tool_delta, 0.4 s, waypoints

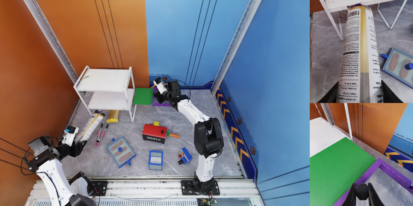R 5 649 630, -60 47 65, 73 -1 68, 18. L -411 703 324, 21 62 75, 95 4 -30, 58. Camera 879, 0 76 64, 100 1 0

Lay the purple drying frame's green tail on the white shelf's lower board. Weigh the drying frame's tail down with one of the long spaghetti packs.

R486499505500495503482 L534518500500501496459
